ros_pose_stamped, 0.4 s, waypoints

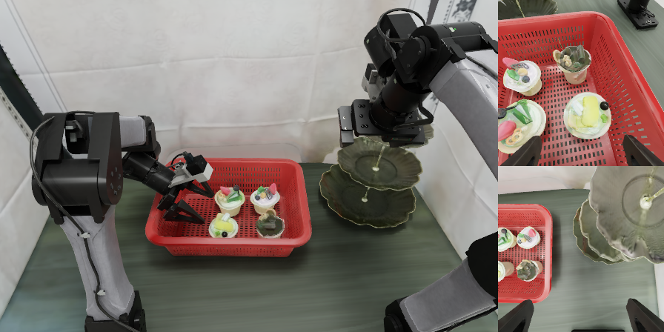R 270 -195 306, 45 0 -89, -1 -100 -1, 92. L 278 130 120, -15 -79 -59, -98 20 -2, 78. Camera -236 34 679, 76 -1 -65, -1 -100 0
right_pose: {position: {x: 0.2700, y: -0.1953, z: 0.3059}, orientation: {x: -0.972, y: 0.009, z: -0.233, w: 0.004}}
right_gripper: {position: 0.0920}
left_pose: {position: {x: 0.2784, y: 0.1304, z: 0.1205}, orientation: {x: 0.561, y: -0.694, z: 0.292, w: 0.345}}
left_gripper: {position: 0.0779}

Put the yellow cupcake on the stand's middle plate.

left_pose: {position: {x: 0.2742, y: 0.1234, z: 0.1091}, orientation: {x: 0.562, y: -0.689, z: 0.287, w: 0.357}}
left_gripper: {position: 0.0758}
